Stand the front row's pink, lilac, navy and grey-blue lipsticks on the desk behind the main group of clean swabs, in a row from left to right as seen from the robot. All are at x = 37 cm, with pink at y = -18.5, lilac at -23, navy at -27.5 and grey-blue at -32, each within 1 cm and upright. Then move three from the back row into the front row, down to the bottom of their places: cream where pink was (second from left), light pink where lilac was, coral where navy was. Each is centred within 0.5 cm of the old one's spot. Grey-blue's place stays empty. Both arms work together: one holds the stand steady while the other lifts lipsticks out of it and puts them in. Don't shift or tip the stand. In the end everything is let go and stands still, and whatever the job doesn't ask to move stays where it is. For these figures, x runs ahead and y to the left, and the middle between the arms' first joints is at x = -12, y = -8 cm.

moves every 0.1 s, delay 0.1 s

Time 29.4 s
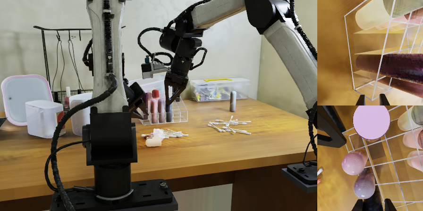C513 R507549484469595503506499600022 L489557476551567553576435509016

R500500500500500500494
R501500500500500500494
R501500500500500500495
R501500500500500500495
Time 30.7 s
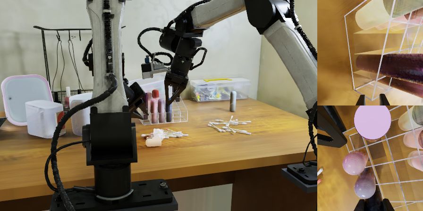C513 R507548484469595503506499600019 L489557476551567553576435509016

R504445494508500507500
R504453495507499506500
R503465496505499505500
R503477496503499503500
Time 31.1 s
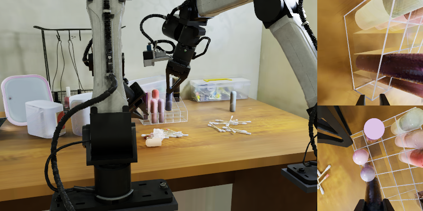C513 R507539484466594507506494600019 L489557476551567553576435509015

R502481497502499503500
R502481497503499503500
R502481497503499503500
R502482497503499503500
R502486497
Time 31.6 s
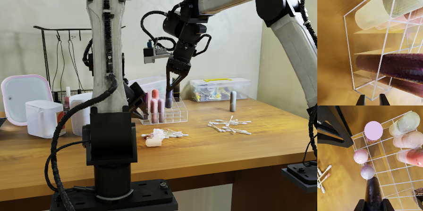C513 R507536484465593509506493600019 L489557476551567553576435509015

R502495497
R501504497
R501508497
R500506498
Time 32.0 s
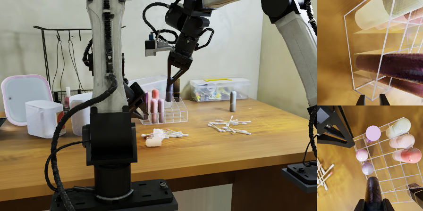C513 R508532483463592511506491599019 L489557476551567553576435509015

R499505499
R499504500
R499504500
R499504500
R499504500
R499504500
R499504500
R499504500
R500504501
R500503501
R500503500
R513503506498503498500
R527503513496505497500
R526503511496504497500
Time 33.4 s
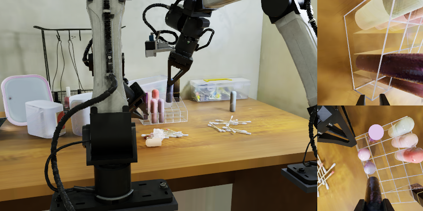C513 R508533483463592510506492599019 L489557476551567553576435509015

R534502516496506496500
R536499517496506496500
R540497519496506496500
R532495516497505497500
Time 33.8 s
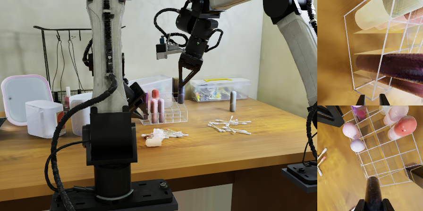C513 R519535487467594508512496599019 L489557476551567553575435509015

R532495518499504499500
R532495520500503500500
R536496525501503500500
R530496522502503500500
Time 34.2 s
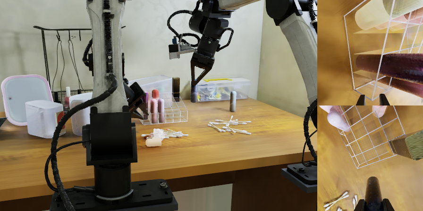C513 R529535493469595508517498598019 L489557476551567553575435509015

R529496522502502500500
R529496522503502501500
R533496527503502501500
R529496523503502501500
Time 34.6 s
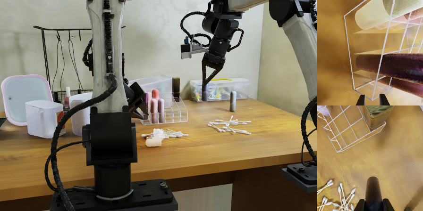C513 R539535500469595510521497598019 L489557476551567553575435509015

R528499525503503501500
R527503523503502502500
R528504526504503502500
R525510525502502501500
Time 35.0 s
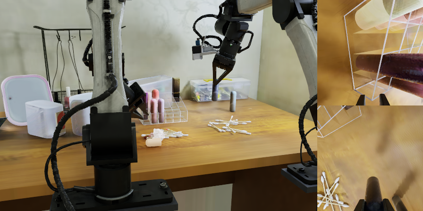C513 R548537506469595511524496597019 L489557476551567553575435509015

R517513522500501500500
R507514518499499500500
R503510512
R503506507499500500500
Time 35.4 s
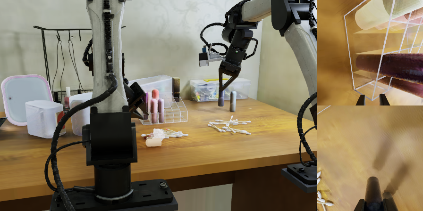C513 R554544511470595510526498597019 L489557476551567553575435509015

R503503506
R503503506
R504503505
R504504506
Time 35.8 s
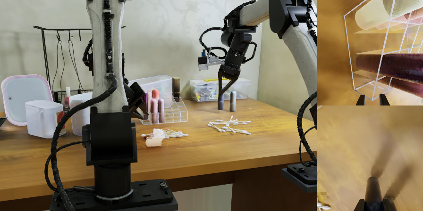C513 R554546512470595508525499597020 L489557476551567553575435509015

R504507505
R504508504
R504508505
R503507507
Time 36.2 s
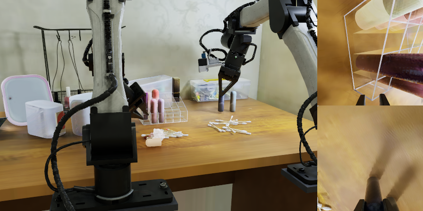C513 R554548511471595507525500597020 L489557476551567553575435509015

R503505507
R504505506
R504504506
R504503506
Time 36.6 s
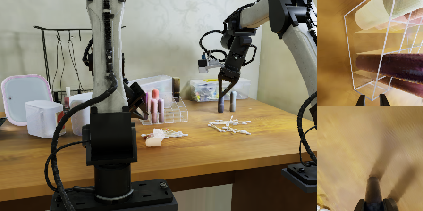C513 R554549511471595508525500597020 L489557476551567553575435509015

R503503506
R504502506
R503502505
R502501503
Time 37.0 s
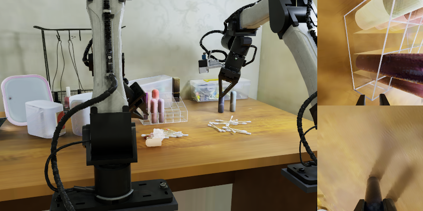C513 R554549512470595508526500597020 L489557476551567553575435509015

R501501502
hold
hold
hold
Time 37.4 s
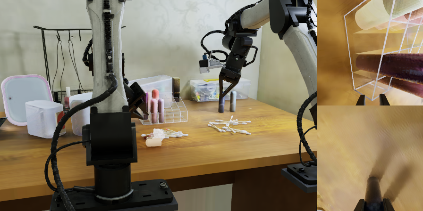C513 R555549513470595509526499597020 L489557476551567553575435509015

hold
R500500499499500500514
R500501499499500500513
R500500499499500500508
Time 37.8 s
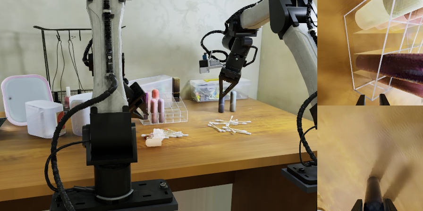C513 R555549513470595509526499597028 L489557476551567553575435509015

hold
R500498500
R500498500
R499490501502500500500
R499483501504500501500
R498467501507500502500
R497452500510500503500
R486448491509497502509
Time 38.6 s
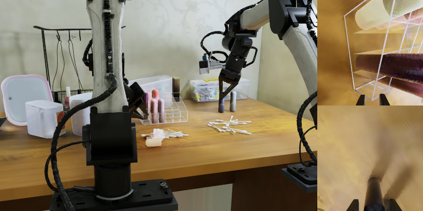C513 R554549513470595509526499597032 L489557476551567553575435509015

R475445482508495502509
R468450475506493501505
R460462467502492500500
R458472462500491499500
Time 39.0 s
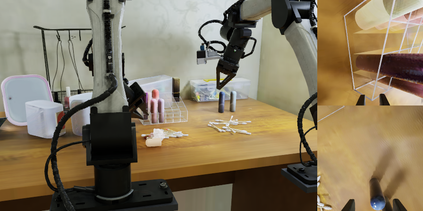C513 R549541511468594513522494597040 L489557476551567553575435509015

R461478461498493499500
R476480469498496499500
R477480470499497499500
R475480468499497499500
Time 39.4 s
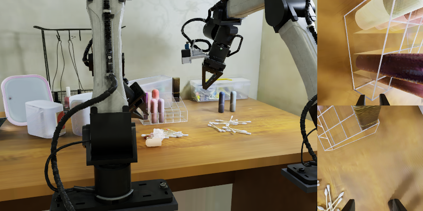C513 R537540503467594508511496599040 L489557476551567553575435509015

R469480464498496498500
R462482462499496498500
R462486462500497498500
R467489467501499499500
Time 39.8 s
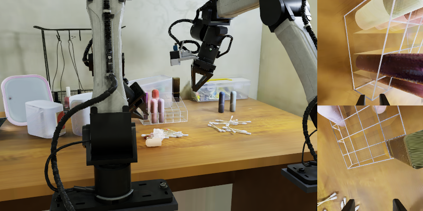C513 R526540494468595502505500600040 L489557476551567553575435510015

R469493473
R468495480504503500500
R469493486506504501500
R470496492507504501500
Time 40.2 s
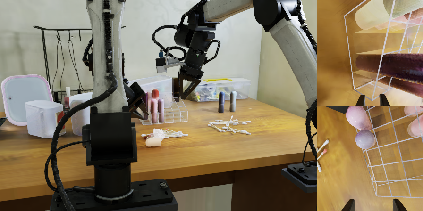C513 R516545484470595496502505600040 L489557476551567553575435510015

R473498497507504501500
R479498501507504500500
R482501503505504500500
R484505503504503499500
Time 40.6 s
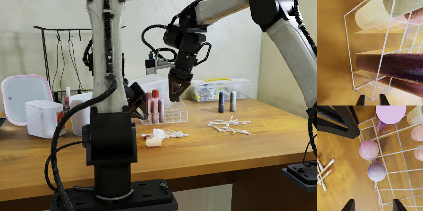C513 R509545482468595498502502600040 L489557476551567553575435510015

R484507504504503499500
R484505504504502499500
R483500505505502499500
R483497506505502500500
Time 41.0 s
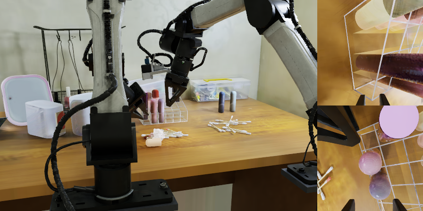C513 R506549481469595498503504600040 L489557476551567553575435510015

R484497506505502500500
R485498505505502500500
R487498504505502499500
R489496504505502500500
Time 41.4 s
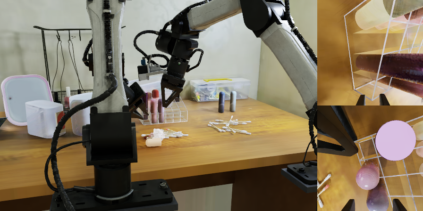C513 R504550482469595498503503600040 L489557476551567553575435510015

R490495504505502500500
R492495505505502500500
R492495505505502500500
R492495504505502500500
